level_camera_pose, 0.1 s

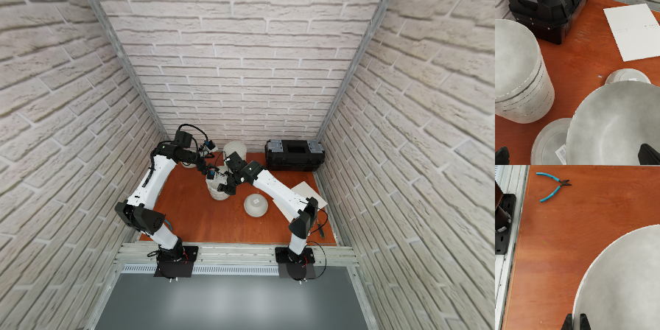R -129 602 345, -69 73 0, -2 -1 100, 5. L -165 557 476, 72 63 29, 38 -1 -92, 93. Camera 877, 1 77 64, 100 -1 0
R468650336431573500498499600005 L459639369572563529538499408093

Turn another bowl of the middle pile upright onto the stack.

R468650336431573500498499600000 L459641371567567532540505408052
